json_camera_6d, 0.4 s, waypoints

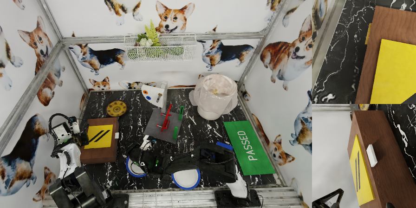R -145 209 826, -62 -33 72, 27 77 58, 41. L -394 174 854, -17 -1 99, 96 -22 17, 0. Camera 894, -1 -63 -77
{"right": {"position": [-0.145, 0.209, 0.826], "rotation": [0.741, -0.549, 0.386, 0.267, 0.769, 0.581], "gripper": 0.041}, "left": {"position": [-0.394, 0.174, 0.854], "rotation": [-0.218, -0.975, -0.047, 0.961, -0.223, 0.166], "gripper": 0.000}}

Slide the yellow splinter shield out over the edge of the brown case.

{"right": {"position": [-0.162, 0.213, 0.826], "rotation": [0.755, -0.520, 0.399, 0.227, 0.778, 0.585], "gripper": 0.042}, "left": {"position": [-0.394, 0.174, 0.854], "rotation": [-0.218, -0.975, -0.048, 0.961, -0.223, 0.166], "gripper": 0.000}}
